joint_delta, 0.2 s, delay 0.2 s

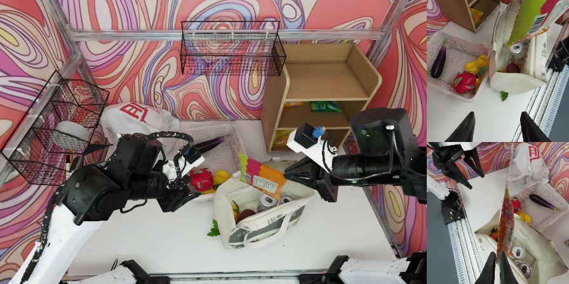R joints 43 72 117 -86 -17 -15, 145 -102 434, 33 72 -61, 91 -42 0, 3. L joints -39 61 90 -75 14 15, 168 122 353, 38 -61 -70, -85 -52 0, 50. Camera -131 63 872, 65 0 -76, -1 -100 -1

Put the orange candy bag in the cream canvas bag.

R446359193661422449497 L498494499502500499499
